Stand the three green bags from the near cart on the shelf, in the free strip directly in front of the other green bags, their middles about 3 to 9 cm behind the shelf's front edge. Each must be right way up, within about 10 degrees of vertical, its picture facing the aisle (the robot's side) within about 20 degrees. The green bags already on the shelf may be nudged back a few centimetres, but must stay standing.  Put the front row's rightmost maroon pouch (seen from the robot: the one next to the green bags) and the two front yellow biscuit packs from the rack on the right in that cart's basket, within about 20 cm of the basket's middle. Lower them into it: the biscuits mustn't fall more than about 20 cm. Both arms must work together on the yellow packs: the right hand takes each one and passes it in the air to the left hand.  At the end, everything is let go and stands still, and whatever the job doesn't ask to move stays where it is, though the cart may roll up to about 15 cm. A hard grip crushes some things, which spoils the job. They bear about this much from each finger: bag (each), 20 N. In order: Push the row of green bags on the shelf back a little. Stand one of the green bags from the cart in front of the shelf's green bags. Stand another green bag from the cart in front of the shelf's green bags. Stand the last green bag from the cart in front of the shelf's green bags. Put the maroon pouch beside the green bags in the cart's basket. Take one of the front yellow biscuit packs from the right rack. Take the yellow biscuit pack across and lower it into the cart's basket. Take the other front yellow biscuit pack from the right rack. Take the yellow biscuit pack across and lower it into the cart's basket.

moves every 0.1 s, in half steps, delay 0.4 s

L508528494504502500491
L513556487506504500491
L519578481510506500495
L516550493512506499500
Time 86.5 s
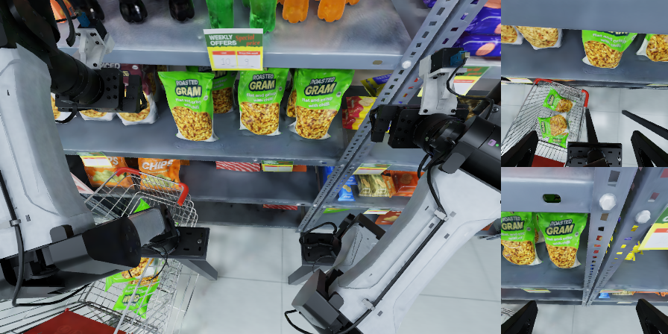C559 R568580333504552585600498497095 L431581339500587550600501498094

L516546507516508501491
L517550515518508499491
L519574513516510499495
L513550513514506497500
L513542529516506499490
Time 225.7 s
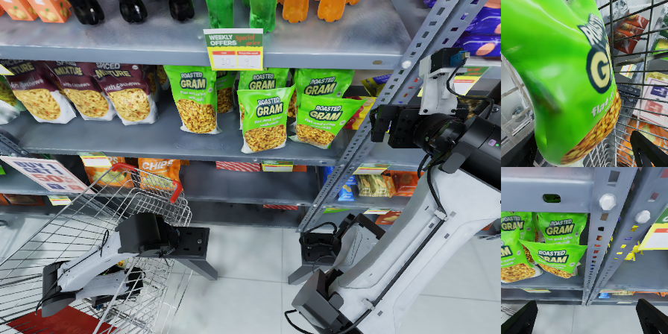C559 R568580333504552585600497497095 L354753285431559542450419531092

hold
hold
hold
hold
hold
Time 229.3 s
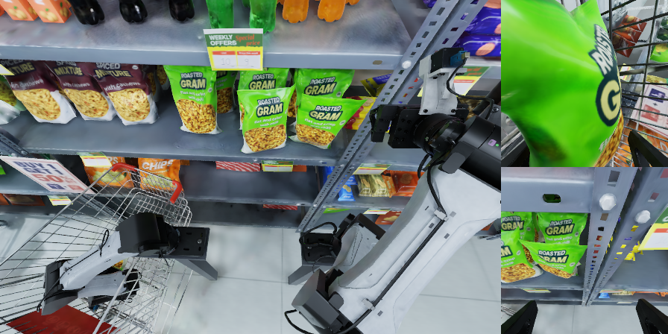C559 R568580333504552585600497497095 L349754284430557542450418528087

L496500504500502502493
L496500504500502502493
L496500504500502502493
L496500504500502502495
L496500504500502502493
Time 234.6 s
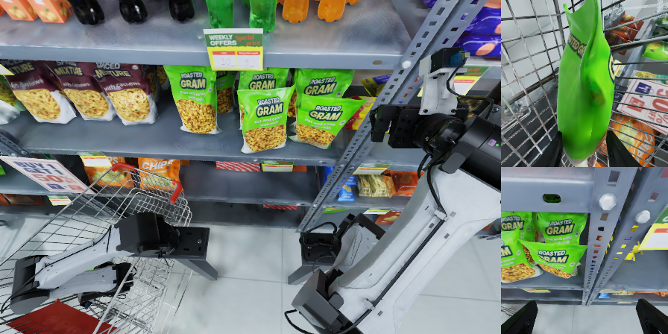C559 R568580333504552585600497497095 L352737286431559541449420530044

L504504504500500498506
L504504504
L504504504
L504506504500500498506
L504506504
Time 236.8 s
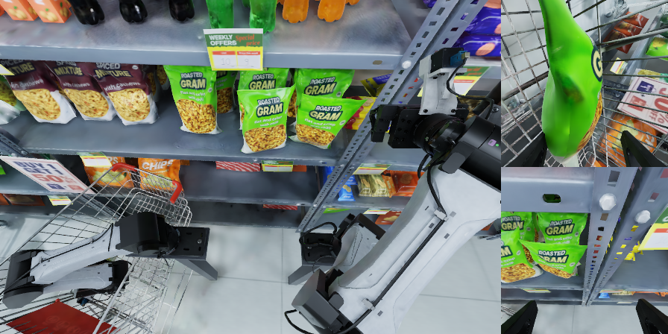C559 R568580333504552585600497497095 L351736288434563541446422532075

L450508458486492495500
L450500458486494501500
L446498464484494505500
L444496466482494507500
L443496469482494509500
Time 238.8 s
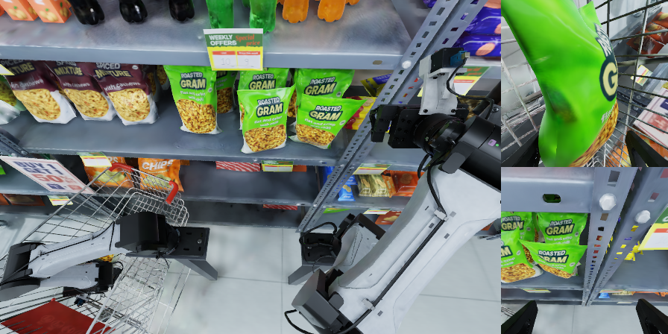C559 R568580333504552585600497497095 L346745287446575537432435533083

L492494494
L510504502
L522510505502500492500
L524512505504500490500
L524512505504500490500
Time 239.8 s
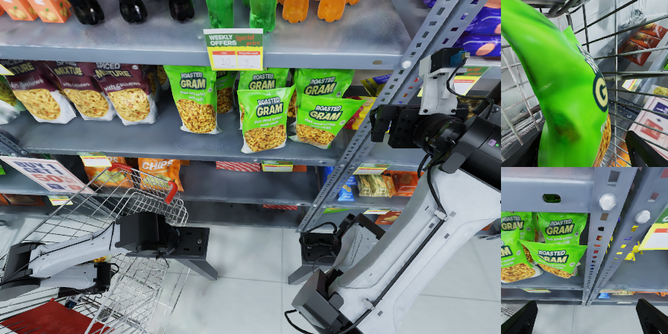C559 R568580333504552585600497497095 L340742284438572532438430536083

L506504500
hold
hold
hold
hold
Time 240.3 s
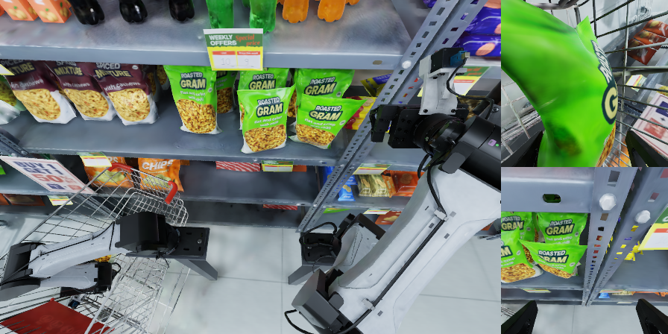C559 R568580333504552585600497497095 L342743285441574533435432535083

hold
L500498498502500504500
L502498498504500508500
L504500498507500512495
L506500498507500516495
L506504500507500512493
L506506504504502508493
L504504506502502506493
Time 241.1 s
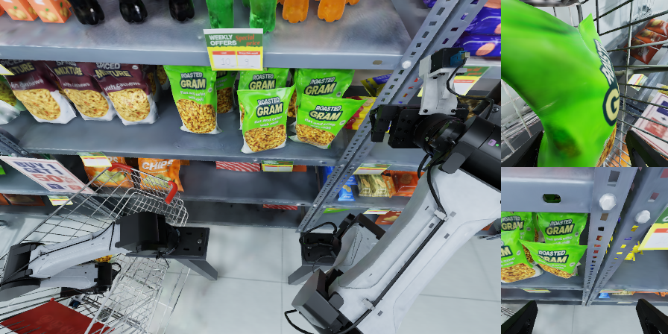C559 R568580333504552585600497497095 L342743285441574534435432535082

L502502506502502506493
L502502506502502506493
L502502506502502504493
L500500506502502504493
L498500504502500502493
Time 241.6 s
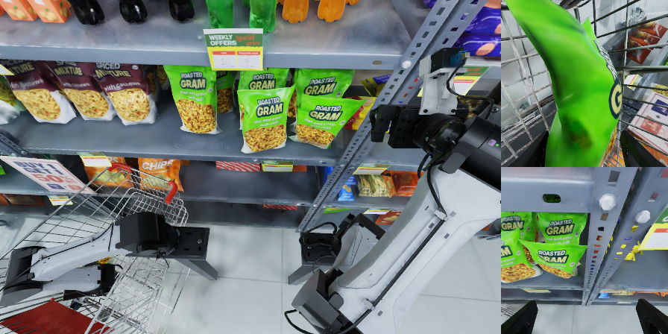C559 R568580333504552585600497497095 L343743284439571535437429533072

L498498502502500502493
L496498502502500500493
L498500502500500500493
L498502502500500498493
L498502502500500498493
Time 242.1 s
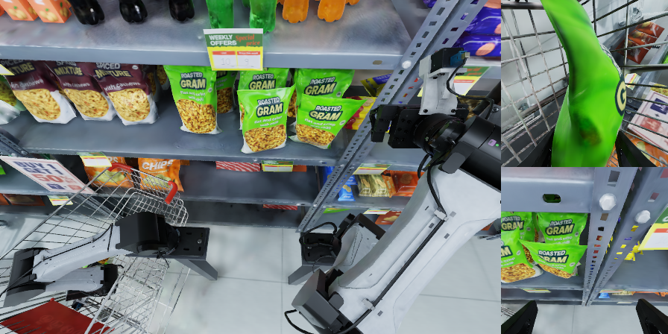C559 R568580333504552585600497497095 L344744284437569535439428533060

L498502502500500498493
L498502502500500498495
L500502502500500500507
L512504501500502500500
L526506501500504500500
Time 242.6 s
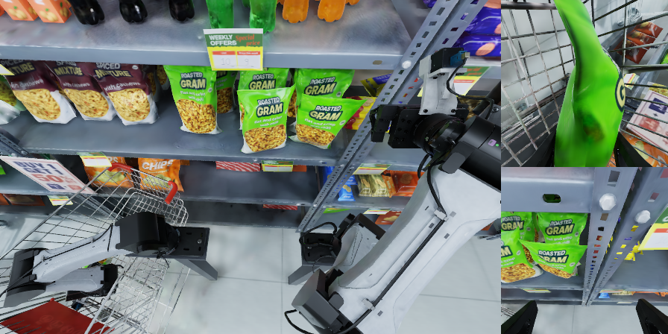C559 R568580333504552585600497497095 L343743284437569536439427532056

L537508512
L547512526
L550514540498504496500
L548518550500504494500
L546520548502502490500
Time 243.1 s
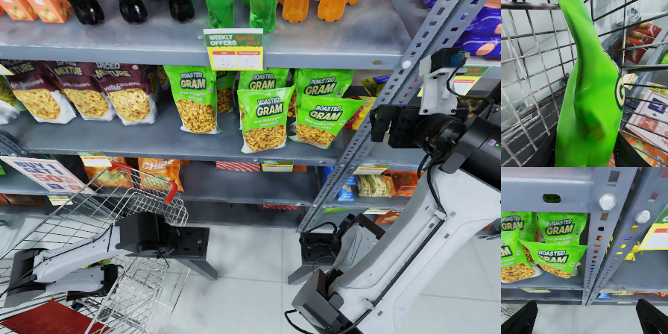C559 R568580333504552585600497497095 L343743284436568536440427532055

L546526550503504488500
L548530554505506486500
L550534554505506484500
L548534554505508484500
L548538552507510482500
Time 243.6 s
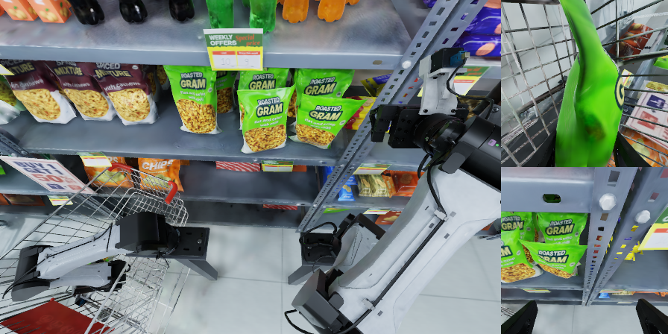C559 R568580333504552585600497497095 L345742286432565533444424534055

L548542552509512482500
L548546554509514480500
L553550556511514479500
L553546556509516478500
L555542558509516478500
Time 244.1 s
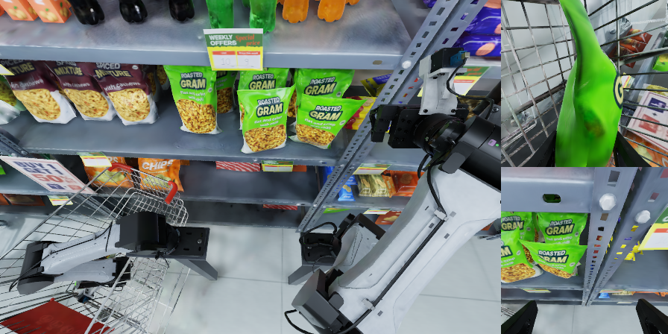C559 R568580333504552585600497497095 L345743288430565529444424533055

L557540558509518476500
L561540555511516473500
L561540555511518473500
L563540555511518473500
L563540557511518473500
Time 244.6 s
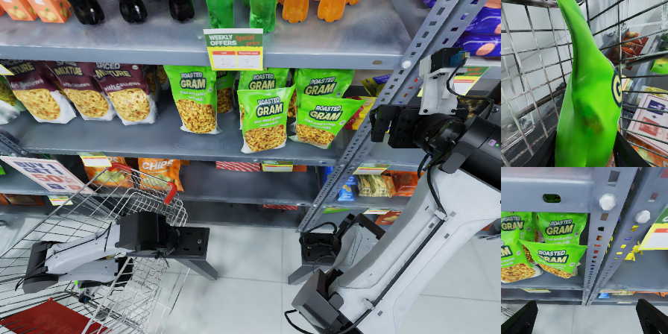C559 R568580333504552585600497497095 L344745287427563528446423533055

L563540557511518473500
L548530544509514480500
L533520531505510486500
L519510519504506492500
L506500508502502498500
L506492500508498496500
L506482492512494493500
L509472488516492489500
L507458482518492489500
L505446482512494489500
L503440482506498494500
L505432484502498496506
L507428486498500496500
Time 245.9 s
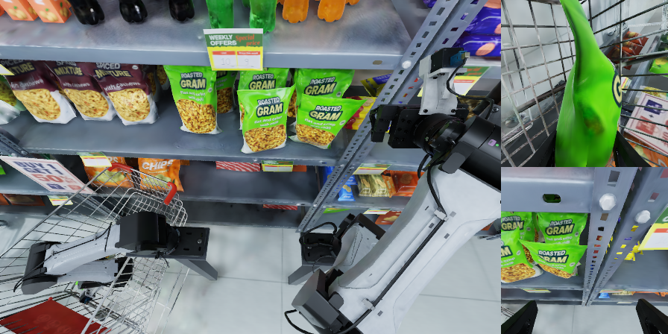C559 R568580333504552585600497497095 L345743288428563530444422529055

L507422486496500498506
L505418486
L499440484494498502506
L495464482494496502500
L493482482494496502506
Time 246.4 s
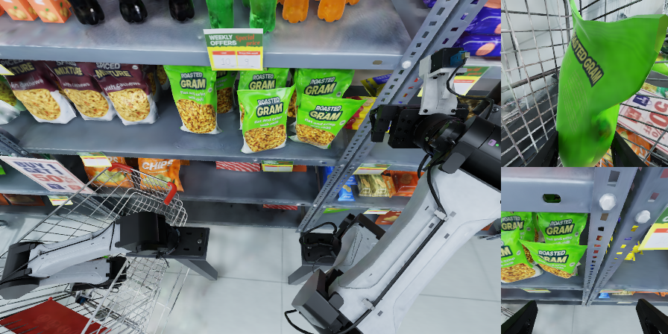C559 R568580333504552585600497497095 L348732288432564535441423526050

L491486480494496502500
L491486480494496502506
L491486480494496502500
L489486482494496502506
L491490486
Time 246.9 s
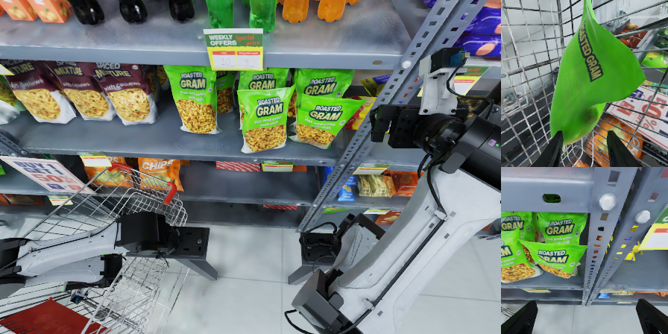C559 R568580333504552585600497497095 L350725289433565536440424526045

L498498492496498500506
L508508496
L512510497500498496506
L510510500
L510508500502498496506
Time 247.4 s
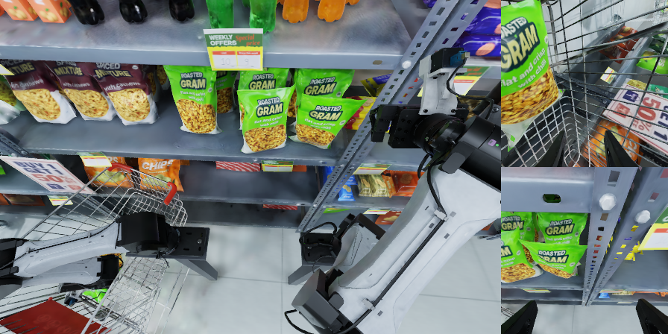C559 R568580333504552585600497497095 L347722287430563534443423527039

L508508502
L508508504502500496506
L508508504
L508506504502500496506
L506506504
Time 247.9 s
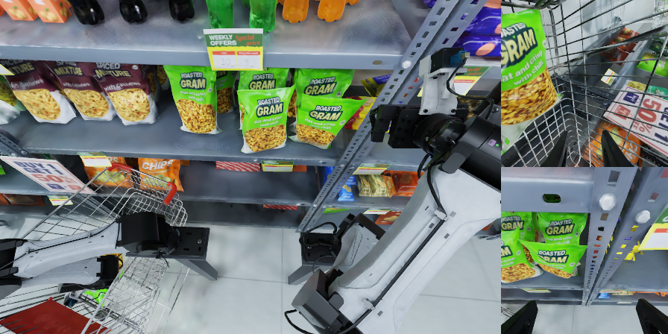C559 R568580333504552585600497497095 L347722286430564533442423528034

L508506504502500496506
L506506502
L504504502500500498506
L504504502
L502502502500500500506
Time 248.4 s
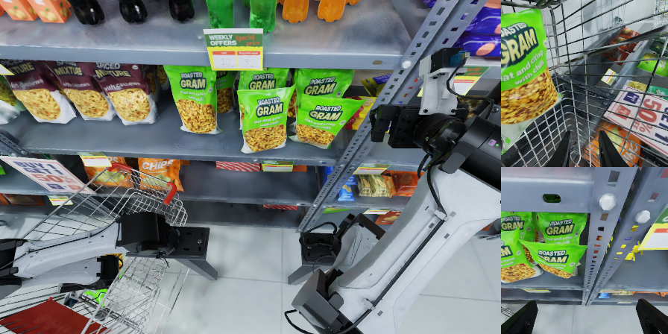C559 R568580333504552585600497497095 L347723286431564533442423527028

L502502502
L502502502500500500506
hold
L500500500500500500506
hold
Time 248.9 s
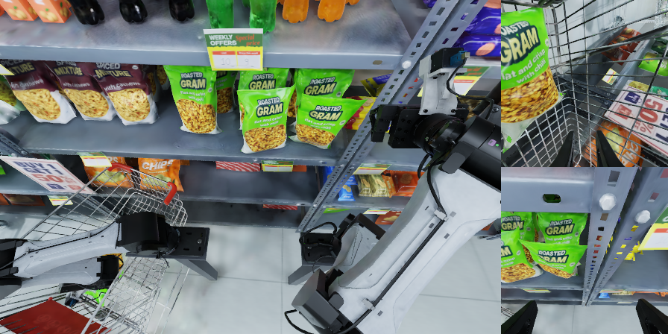C559 R568580333504552585600497497095 L348723286431565533441424527022

L500500500500500500506
L498500500
L500500500500500500506
hold
L498500500500500500506
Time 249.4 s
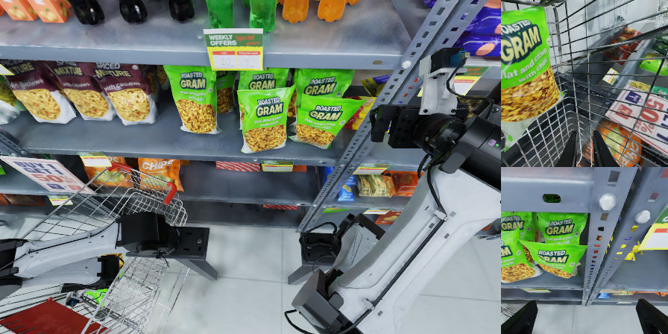C559 R568580333504552585600497497095 L348723286431565533441424527017

L498500500
L500500500500500500506
L498498498
L498500500500500500506
L500500500
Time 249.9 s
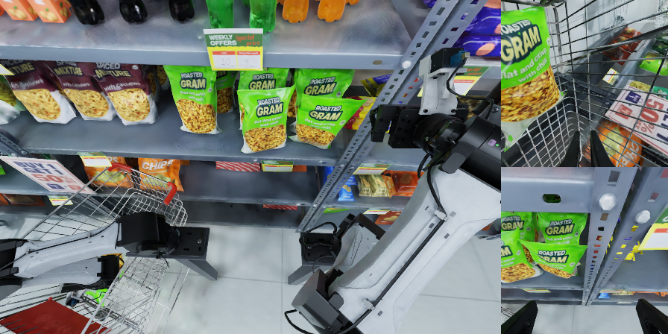C559 R568580333504552585600497497095 L348723286431565533441424527012

L500500500500500500506
hold
L500500500500500500506
hold
L500500500500500500506
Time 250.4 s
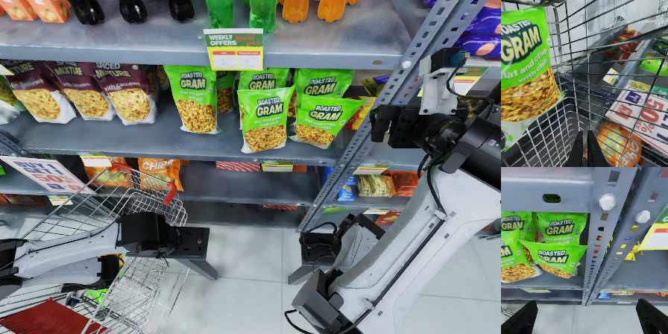C559 R568580333504552585600497497095 L348723286431565533441424527006

hold
L498500500500500500506
hold
hold
L506512492494504494528
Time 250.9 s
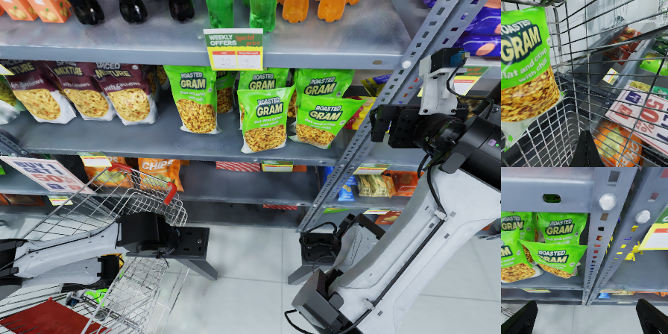C559 R568580333504552585600497497095 L348723286431565533441424527001

L509526486487508489528
L515536479481512485540
L513540473477514483528
L517544473477514481540
L517546473477514481528
L517556477479514483529
L519566479481512485516
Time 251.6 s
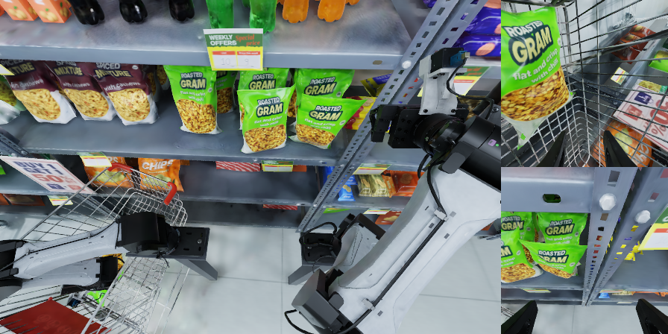C559 R568580333504552585600497497095 L350727285436570532438429532045

L523584487485510487508
L528592495489508486500
L520590499494506492500
L510580500496506500500
L492558504499506514500
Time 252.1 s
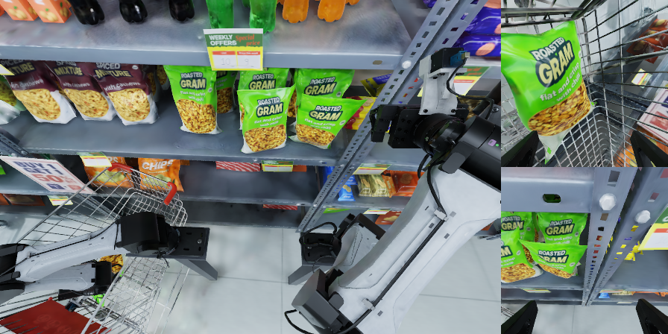C559 R568580333504552585600497497095 L350735281443578527436437544093

L480542509503506526500
L467516514506506536500
L453498516508506544500
L453490514510504538500
L457488514512502534500
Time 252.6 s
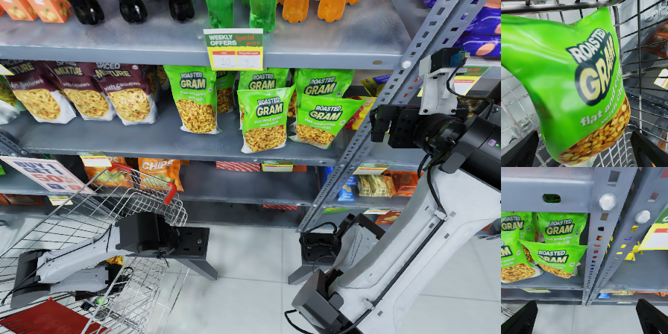C559 R568580333504552585600497497095 L352754280446580526435441548093

L465490516513502525500
L469490515513502519500
L471486515511504514500
L471482517511504512500
L471474517508504510500
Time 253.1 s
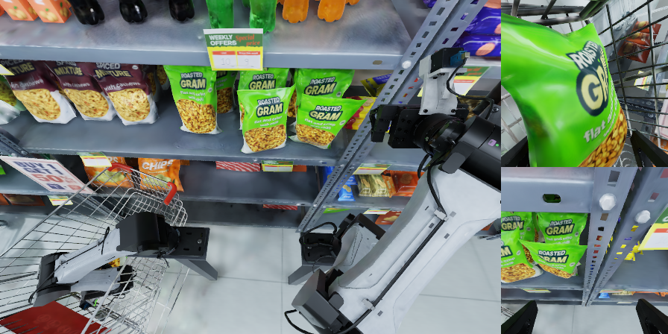C559 R568580333504552585600497497095 L345755281430566528450427547093

L467464520507506512500
L463456520506506510500
L459446518508504510500
L451438516508502510500
L439428513509500512500
